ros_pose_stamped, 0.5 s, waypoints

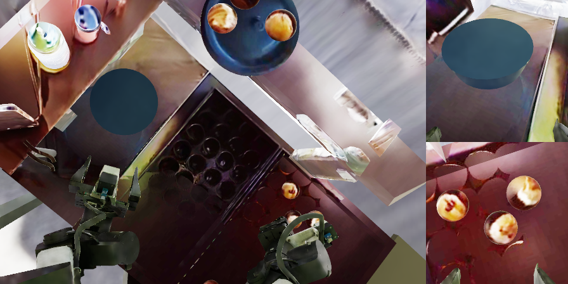R 291 -483 66, 39 -36 -85, -68 -73 0, 59. L 311 -77 60, 89 5 -45, 5 -100 -1, 92. Camera 362 -105 962, 7 -17 -98, 31 -93 19
right_pose: {position: {x: 0.2910, y: -0.4833, z: 0.0655}, orientation: {x: 0.894, y: -0.353, z: 0.257, w: 0.101}}
right_gripper: {position: 0.0591}
left_pose: {position: {x: 0.3107, y: -0.0774, z: 0.0598}, orientation: {x: -0.850, y: -0.016, z: -0.526, w: 0.017}}
left_gripper: {position: 0.0917}

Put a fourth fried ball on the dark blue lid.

right_pose: {position: {x: 0.2977, y: -0.4917, z: 0.0488}, orientation: {x: 0.890, y: -0.353, z: 0.267, w: 0.106}}
right_gripper: {position: 0.0590}
left_pose: {position: {x: 0.3107, y: -0.0773, z: 0.0596}, orientation: {x: -0.850, y: -0.016, z: -0.526, w: 0.017}}
left_gripper: {position: 0.0918}
